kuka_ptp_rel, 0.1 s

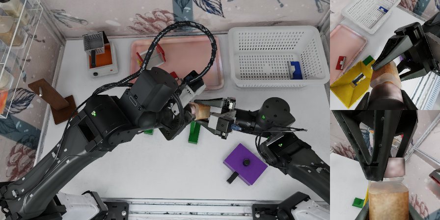R joints 32 67 38 27 -43 -35, 247 -24 306, 27 96 -2, 81 -22 55, 41. L joints -51 85 103 -67 3 1, 225 8 347, 37 -54 -75, -81 -58 3, 41. Camera -11 7 905, 40 8 -91, 2 -100 -8

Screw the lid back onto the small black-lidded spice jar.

R: PTP_REL {A1 0.00, A2 -0.05, A3 0.01, A4 -0.09, A5 0.01, A6 0.14}
R: GRIP(0.0)
L: PTP_REL {A1 0.07, A2 -0.04, A3 -0.05, A4 0.05, A5 0.19, A6 -0.08}
L: GRIP(0.0)
